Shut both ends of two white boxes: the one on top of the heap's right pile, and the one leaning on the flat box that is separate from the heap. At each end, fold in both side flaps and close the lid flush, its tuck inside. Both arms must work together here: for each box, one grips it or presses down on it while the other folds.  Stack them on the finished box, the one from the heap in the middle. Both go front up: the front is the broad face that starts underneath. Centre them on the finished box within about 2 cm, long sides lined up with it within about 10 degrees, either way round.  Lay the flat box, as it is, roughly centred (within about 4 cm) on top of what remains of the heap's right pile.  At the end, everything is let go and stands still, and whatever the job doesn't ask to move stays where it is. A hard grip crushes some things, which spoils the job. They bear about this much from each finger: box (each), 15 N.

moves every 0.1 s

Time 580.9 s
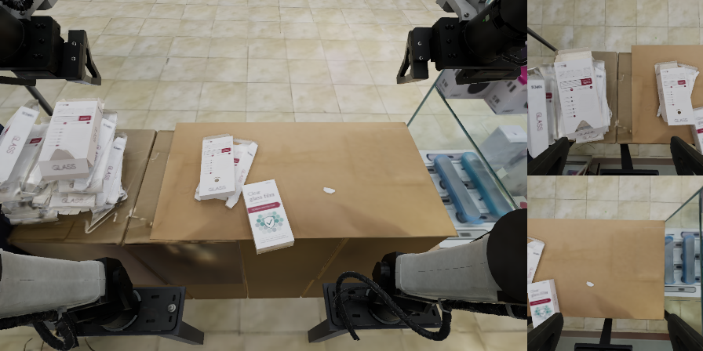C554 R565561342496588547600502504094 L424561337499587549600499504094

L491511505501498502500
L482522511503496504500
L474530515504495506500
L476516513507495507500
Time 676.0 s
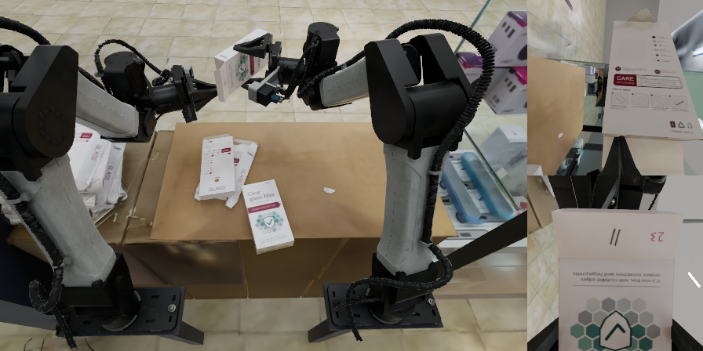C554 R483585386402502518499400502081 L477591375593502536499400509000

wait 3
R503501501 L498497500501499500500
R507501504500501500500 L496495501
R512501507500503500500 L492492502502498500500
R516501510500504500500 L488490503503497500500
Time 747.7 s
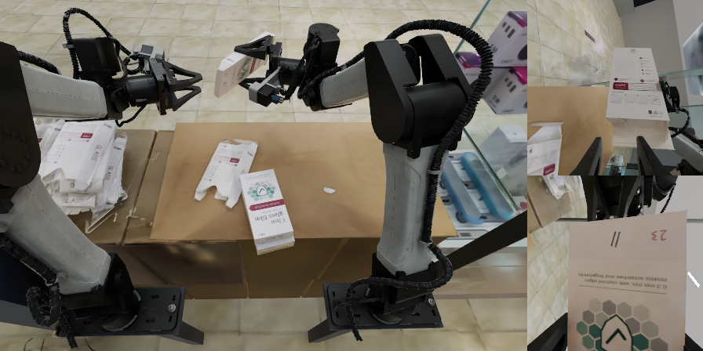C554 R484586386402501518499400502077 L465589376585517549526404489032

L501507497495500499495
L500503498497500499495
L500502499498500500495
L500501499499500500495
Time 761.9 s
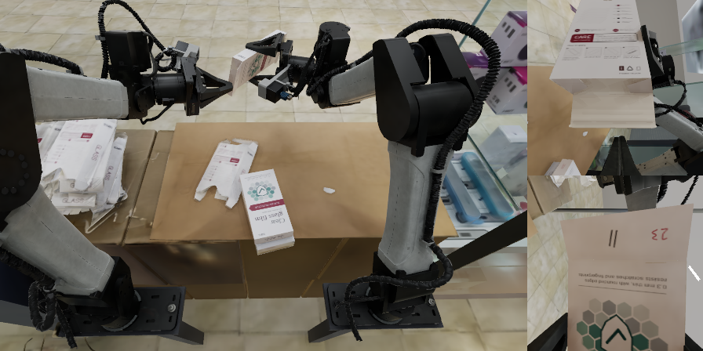C554 R489586390403502523498400502077 L483585368592517534524404483000

R490500494 L495499502
R492500495 L495499502
R493500496 L495499501
R494500496 L495499501
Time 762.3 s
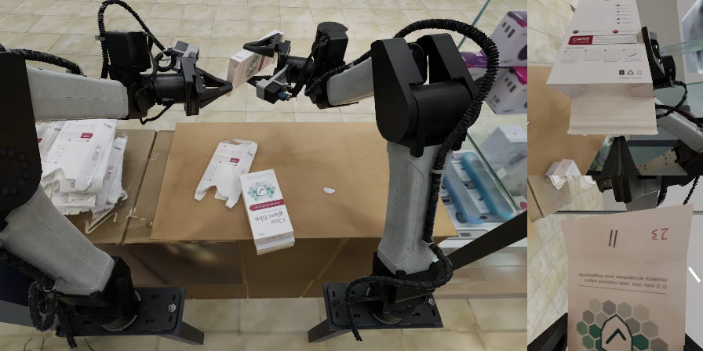C554 R488586390402502522498400502077 L483585368592517534524404483000

R495500497 L496499501
R495500497 L498499500
R495500497
R496500497
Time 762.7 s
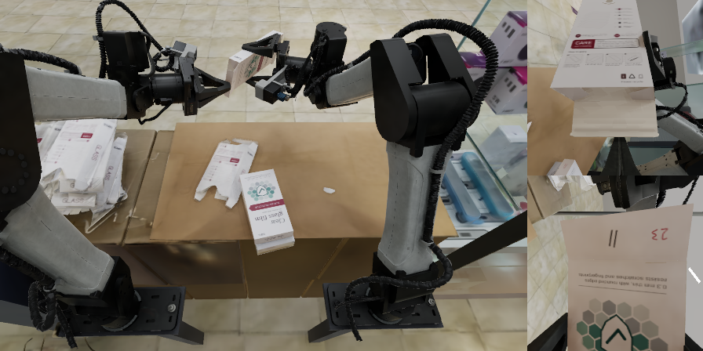C554 R488586389402502521498400502077 L482585368592517535524404483000

R498500498
hold
L500498500
hold
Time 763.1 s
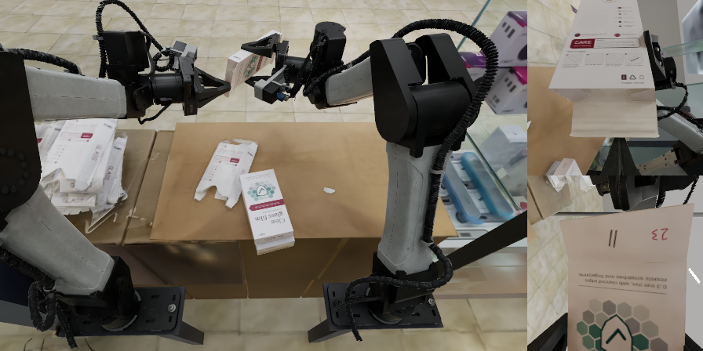C554 R487586389402502521498400502077 L482585368592517535524404483000

hold
hold
hold
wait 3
R498500499500499500500 L495499503501498500500
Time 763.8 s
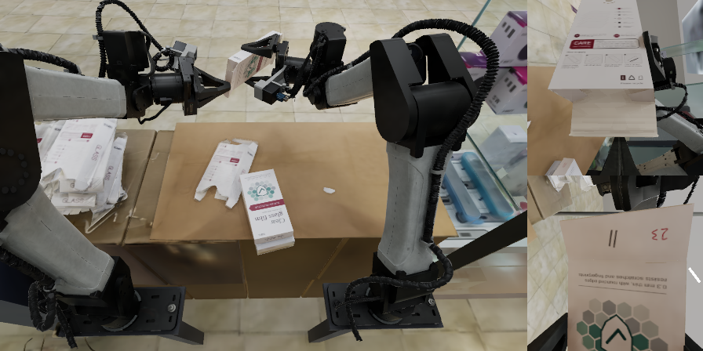C554 R487586389402502521498400502077 L482585368592517535524404483000

R497500498 L489499505501496500500
R495500497500498500500 L486499506501495500500
R494500496 L486499506501495500500
R493500495500497500500 L488500506501496500500
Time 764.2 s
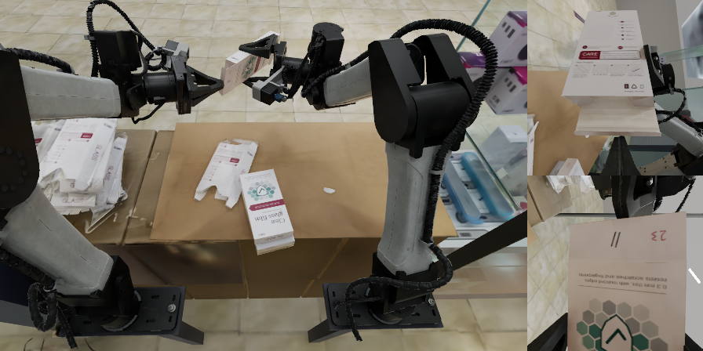C554 R486586388402502521498400502077 L478585370591517538524404484000

R492500495500497500500 L489500505501496500500
R491500494500497500500 L489500505501496500500
R490500493500497500500 L488500505501496500500
R490500493500496500500 L489500505501496500500
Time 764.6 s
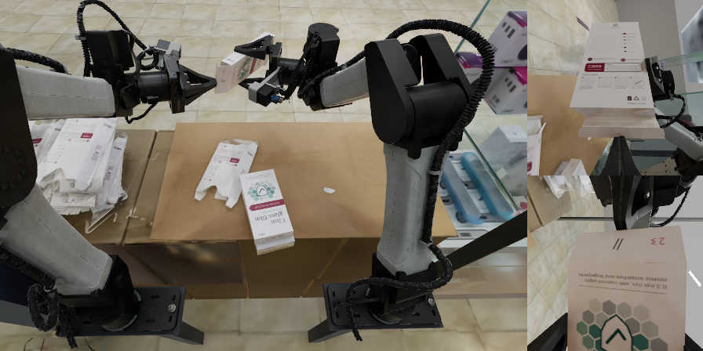C554 R484586387402502519498400502077 L474585371590517541525404485000

R490500493500496500500 L489500505501496500500
R491500494500497500500 L491500504501496500500
R491500494500497500500 L492500503501497500500
R492500495 L494500503
